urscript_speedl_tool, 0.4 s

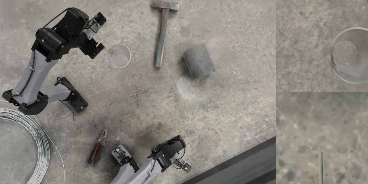R 179 1063 -254, 45 85 -27, -58 4 -82, 2. L -170 822 250, 34 89 30, 65 0 -76, 92. Camera 1134, 0 100 5, 100 0 0

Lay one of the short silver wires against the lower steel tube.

speedl(in_tool([0.056, 0.028, 0.069, -0.38, 0.00, 0.58]), a=5) # right
rq_move(255) # right
speedl(in_tool([0.000, 0.000, 0.000, 0.00, 0.00, 0.00]), a=5) # left
rq_move(0) # left
